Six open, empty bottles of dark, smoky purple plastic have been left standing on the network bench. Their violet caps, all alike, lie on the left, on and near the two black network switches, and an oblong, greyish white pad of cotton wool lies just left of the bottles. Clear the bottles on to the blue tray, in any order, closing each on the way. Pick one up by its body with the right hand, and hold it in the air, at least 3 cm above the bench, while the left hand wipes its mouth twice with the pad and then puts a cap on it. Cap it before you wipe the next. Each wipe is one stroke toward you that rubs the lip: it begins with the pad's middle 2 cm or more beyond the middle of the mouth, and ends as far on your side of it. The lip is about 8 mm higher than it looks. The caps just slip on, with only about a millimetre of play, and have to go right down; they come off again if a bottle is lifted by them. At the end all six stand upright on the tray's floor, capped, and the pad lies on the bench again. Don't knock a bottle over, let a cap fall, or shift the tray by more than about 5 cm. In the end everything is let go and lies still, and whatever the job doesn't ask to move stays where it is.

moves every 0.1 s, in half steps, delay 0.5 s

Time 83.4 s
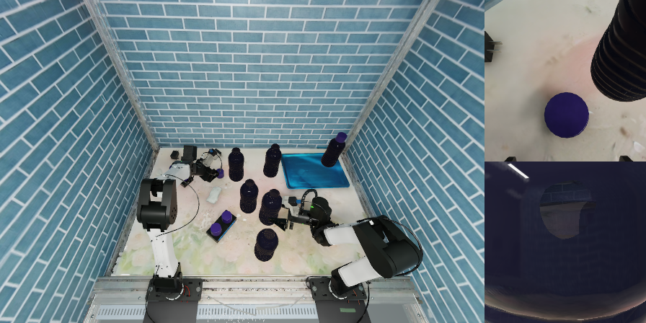C549 R534688343404512527527500596074 L469702405548572550573498432067

L518518528506498501500
L516514533511496500500
L513514530508496501500
L511512525508496501500
L507510523508494501500
L506506522508494501500
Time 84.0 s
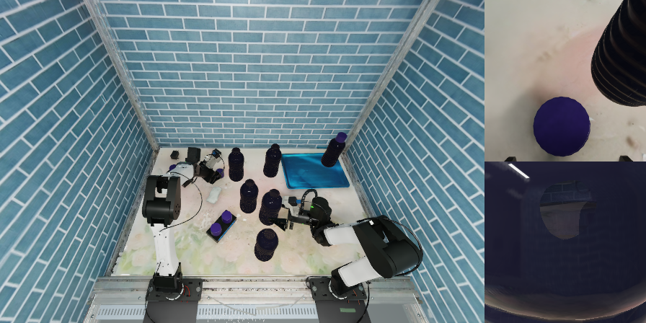C549 R534688343404512527527500596074 L472710407549574546572495431067

L504508521507494503500
L503512517505496502500
L503512517505496502500
L502504516505496502500
L502496516507496503500
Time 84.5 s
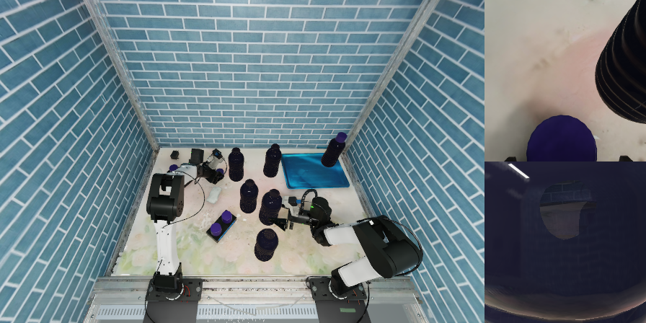C549 R534688343404512527527500596074 L475714409550573547572496430067

L502492516507496503500
L502492516507496503500
L501492513505496502500
L501494513505496502500
L500494511505496502500
